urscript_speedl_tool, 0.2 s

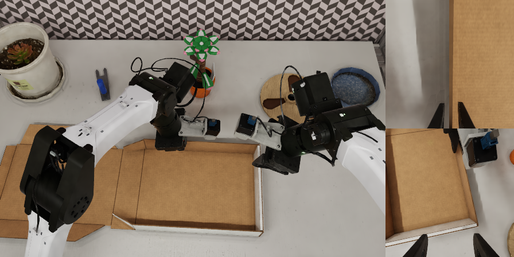R 143 699 305, -49 85 17, 25 -5 97, 52. L -35 812 376, 22 97 -3, -5 -2 -100, 16. Camera 851, 0 89 46, 100 0 0

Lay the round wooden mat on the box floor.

speedl(in_tool([0.012, 0.086, -0.033, -0.19, 0.23, 0.30]), a=5) # right
rq_move(113) # right
speedl(in_tool([0.004, 0.002, -0.011, 0.01, 0.01, -0.01]), a=5) # left
rq_move(163) # left
